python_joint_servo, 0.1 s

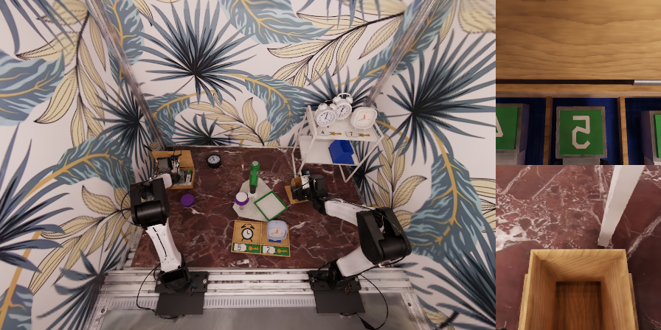R joints 11 91 41 9 0 1, 402 -230 67, 72 13 -68, 18 -98 0, 85. L joints 15 119 73 -6 7 9, 498 421 23, 61 4 -79, 7 -100 0, 20. Camera -94 68 887, 62 -3 -79, -1 -100 3
right.servo_j([0.196, 1.594, 0.711, 0.157, 0.007, 0.011])
right.gripper.move(0.085)
left.servo_j([0.268, 2.078, 1.282, -0.107, 0.125, 0.149])
left.gripper.move(0.020)

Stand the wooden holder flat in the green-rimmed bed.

right.servo_j([0.196, 1.623, 0.718, 0.174, 0.008, 0.010])
right.gripper.move(0.086)
left.gripper.move(0.006)
